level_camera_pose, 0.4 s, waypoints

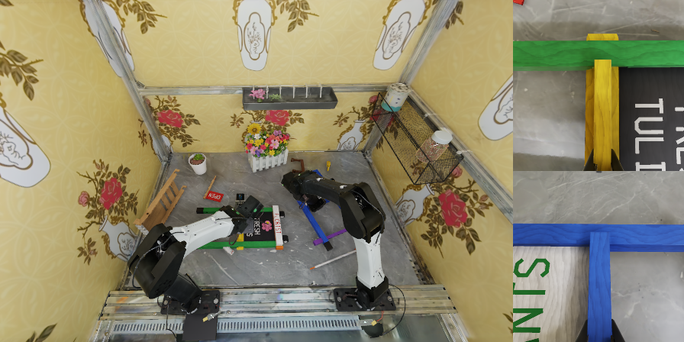R 275 810 512, 64 72 26, 37 1 -93, 14. L -78 809 404, -7 89 45, 100 6 3, 10. Camera 889, -1 76 65, 100 1 0
R569702378564572526537501407014 L481702351493589545600506503010

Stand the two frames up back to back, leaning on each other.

R568696379563571530537507407000 L483697354497586550600500505000
